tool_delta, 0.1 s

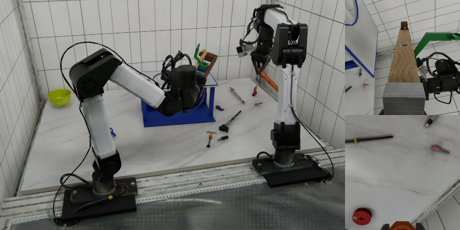R 366 477 1231, -1 100 6, 62 -4 78, 23. L 92 423 1024, 29 0 96, 25 -97 -8, 24. Camera 685, 0 49 87, 100 0 0

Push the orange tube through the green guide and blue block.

R533478452501529491477 L500500500500500500476
